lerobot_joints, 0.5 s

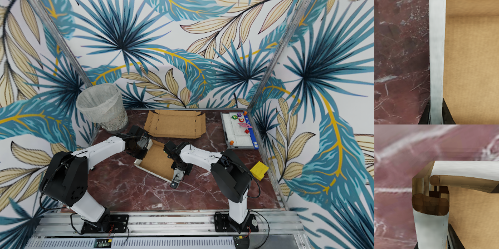R joints 48 111 75 -54 2 -109, 238 -50 23, 1 -1 -100, 40 91 -1, 21. L joints -18 100 64 -42 0 5, 332 194 36, 19 -7 -98, -40 -91 -1, 9. Camera -38 -64 798, 62 -1 -78, -1 -100 1
{"right_j1.pos": 47.5, "right_j2.pos": 110.7, "right_j3.pos": 75.4, "right_j4.pos": -54.2, "right_j5.pos": 1.8, "right_j6.pos": -108.9, "right_grip.pos": 23, "left_j1.pos": -18.4, "left_j2.pos": 99.7, "left_j3.pos": 63.9, "left_j4.pos": -41.6, "left_j5.pos": 0.2, "left_j6.pos": 4.8, "left_grip.pos": 9}

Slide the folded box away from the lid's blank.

{"right_j1.pos": 47.6, "right_j2.pos": 110.6, "right_j3.pos": 76.2, "right_j4.pos": -56.1, "right_j5.pos": 1.4, "right_j6.pos": -108.8, "right_grip.pos": 31, "left_j1.pos": -18.0, "left_j2.pos": 101.9, "left_j3.pos": 63.8, "left_j4.pos": -39.1, "left_j5.pos": 0.6, "left_j6.pos": 5.1, "left_grip.pos": 0}
